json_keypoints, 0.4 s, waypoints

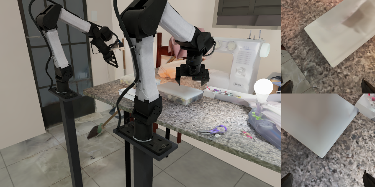R 341 -270 124, 49 31 -82, 58 -81 4, 91. L 334 266 129, 50 -30 -81, -55 -84 -3, 90. Camera -407 -710 391, 66 67 -35, 71 -70 0
{"right": {"points": [282.3, -306.9, 221.8, 308.3, -225.2, 121.2, 373.0, -315.2, 125.9]}, "left": {"points": [273.6, 302.2, 226.6, 303.4, 219.6, 127.9, 364.0, 311.9, 130.8]}}

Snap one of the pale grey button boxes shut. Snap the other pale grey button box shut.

{"right": {"points": [280.7, -316.7, 244.8, 313.3, -231.9, 148.5, 380.3, -321.0, 157.7]}, "left": {"points": [270.6, 309.7, 249.5, 305.1, 224.5, 154.3, 368.4, 316.0, 160.7]}}
